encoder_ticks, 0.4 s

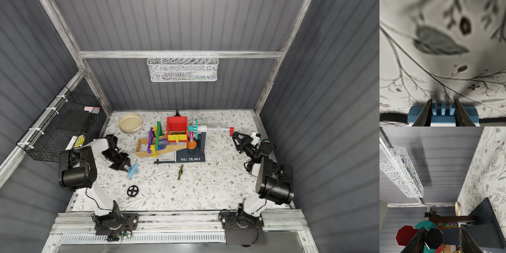R joints -23 93 27 65 -54 90, 386 -313 177, 85 53 -2, -3 1 -100, 42. L joints 12 106 62 -57 16 -56, 273 315 17, -11 -30 -95, 93 -36 0, 25. Camera -119 -55 894, 63 0 -78, -1 -100 -1
1781,3103,2350,2793,1434,3075,42,2182,3251,2754,1404,2226,1410,25

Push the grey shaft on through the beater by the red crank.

1791,3109,2361,2811,1449,3076,42,2182,3251,2754,1404,2226,1410,0
